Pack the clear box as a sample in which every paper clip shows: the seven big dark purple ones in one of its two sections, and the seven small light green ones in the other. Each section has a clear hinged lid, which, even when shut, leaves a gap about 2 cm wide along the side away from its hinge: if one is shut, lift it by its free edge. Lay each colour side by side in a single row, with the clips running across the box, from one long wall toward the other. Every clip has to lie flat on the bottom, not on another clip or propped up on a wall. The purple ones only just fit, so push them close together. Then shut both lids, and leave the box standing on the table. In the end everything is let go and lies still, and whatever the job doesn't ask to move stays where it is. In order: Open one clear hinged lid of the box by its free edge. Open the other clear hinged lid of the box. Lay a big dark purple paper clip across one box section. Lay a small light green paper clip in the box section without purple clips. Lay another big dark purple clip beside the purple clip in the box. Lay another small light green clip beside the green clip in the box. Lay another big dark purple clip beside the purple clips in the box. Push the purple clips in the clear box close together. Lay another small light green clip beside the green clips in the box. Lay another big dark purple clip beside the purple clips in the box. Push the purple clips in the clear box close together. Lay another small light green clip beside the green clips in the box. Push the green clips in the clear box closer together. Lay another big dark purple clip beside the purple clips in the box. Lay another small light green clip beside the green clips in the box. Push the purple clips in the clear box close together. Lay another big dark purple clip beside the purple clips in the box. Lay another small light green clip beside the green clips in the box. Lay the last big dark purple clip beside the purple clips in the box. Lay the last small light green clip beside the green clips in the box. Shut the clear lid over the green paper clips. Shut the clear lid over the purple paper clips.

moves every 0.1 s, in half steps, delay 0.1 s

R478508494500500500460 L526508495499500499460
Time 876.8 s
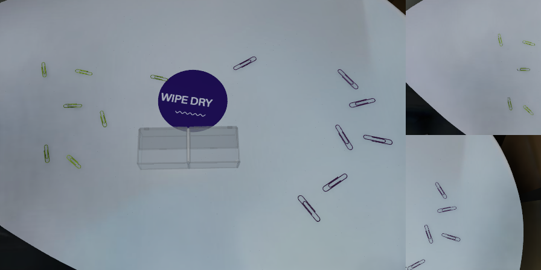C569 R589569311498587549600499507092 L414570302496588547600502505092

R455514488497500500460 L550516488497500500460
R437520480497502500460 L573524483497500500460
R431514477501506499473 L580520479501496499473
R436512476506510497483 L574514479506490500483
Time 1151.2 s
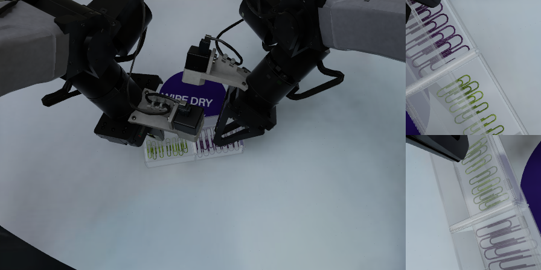C569 R507629300441573464516554583026 L484633300540591485464500407000

R501512504 L503518500
R501510504 L503518500
R501510504 L503518500
R503510503 L503518500
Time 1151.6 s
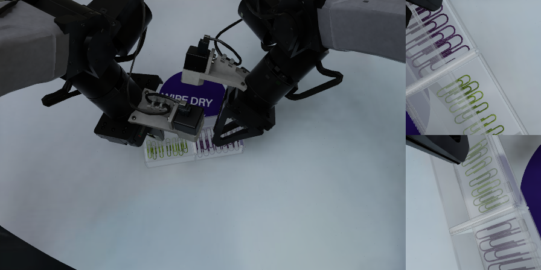C569 R507630300441572464516553583026 L484633300540591485464500407000

R503510503 L503518500
R503510503 L503518500
R503510503 L501518501
R503510503 L503518500
R503510503 L503518500
R503510503 L501518501
R503510503 L503518500
R501488513 L503486500
R500468520 L503456500
R496436542 L504428502
R493408556 L503404503
R512390547494500503524 L493384504501498499540
R536388526489500503524 L479376501500498500540
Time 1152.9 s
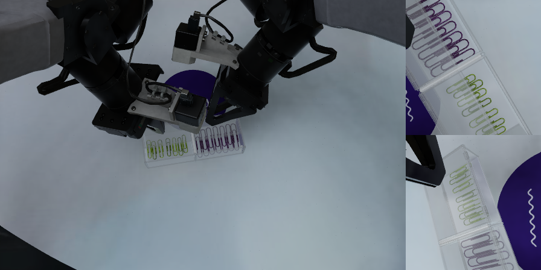C569 R503623308442576470516547587032 L485626302539591486464501407008

R561394511483500500513 L466376499496498501535
R565394507483500500500 L459378498496498501511
R548422495483498500500 L463414493494498503506
R533448482483498500500 L474446484494500503500
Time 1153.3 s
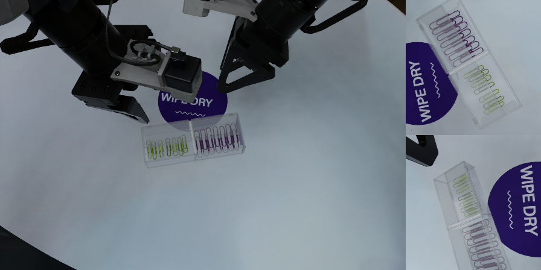C569 R509609315442576472517545587050 L483609305540591488465503406050

R520472475482496501500 L484472480494502503500
R512478480484498501500 L488478487
R509476486489500505500 L490476493
R507470490491500505500 L493476496
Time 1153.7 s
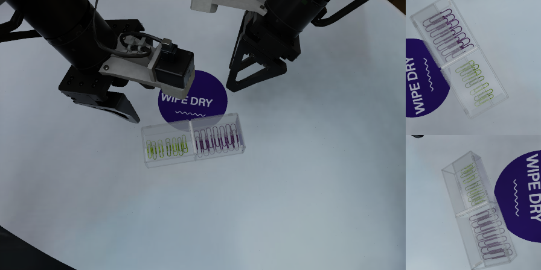C569 R511608313444576468517548586050 L481607303539591485465499406050

R506472492493500507500 L494478500
R503474492493500507500 L496482501
R502484490491502505500 L496490501
R499492490493502504500
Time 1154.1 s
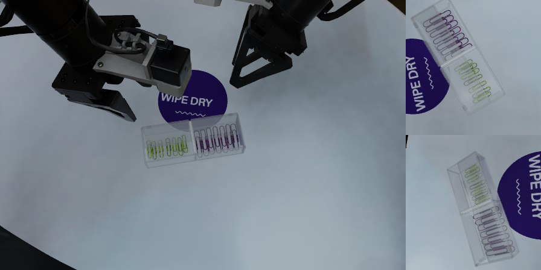C569 R512605313443575467516550585050 L480605302539591485464500407050

R497496494
hold
hold
hold
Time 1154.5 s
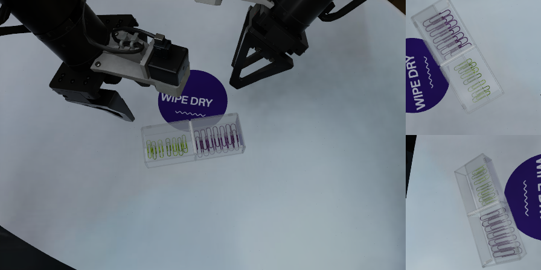C569 R512604312442573465515552584050 L480604302539591485465500407050

hold
hold
hold
hold
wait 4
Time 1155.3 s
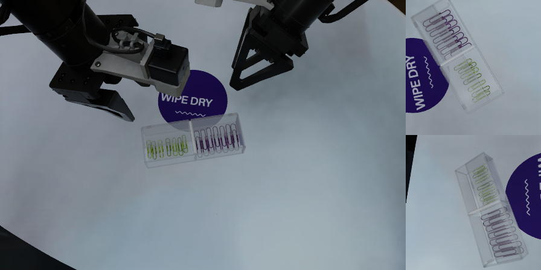C569 R512604312442573465516553583050 L480604302539591485465500407050

hold
R500498503
R500498503
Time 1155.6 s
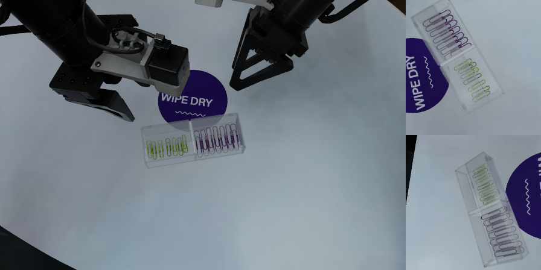C569 R512604312442573464516553583050 L480604302539591485465500407050

done
